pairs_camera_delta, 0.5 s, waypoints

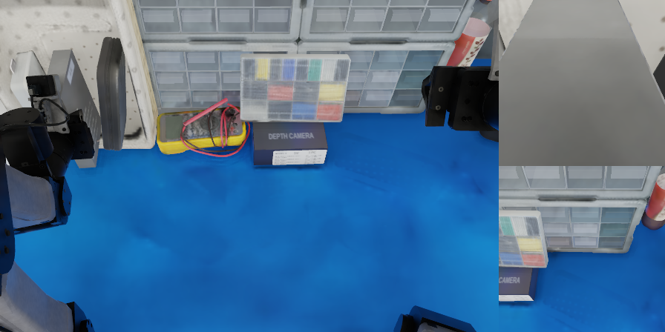R 269 -99 550, -2 -36 93, 100 1 2, 92. L -313 -88 776, -7 -60 79, 100 -7 4, 26. Camera 704, 1 -58 -81

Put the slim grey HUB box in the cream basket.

R: position x=+0 y=+0 z=+0 rotation rx=+0.1 ry=+0.0 rz=-0.1 | L: position x=-2 y=-14 z=+8 rotation rx=+0.3 ry=-0.7 rz=+0.6 grip=-26
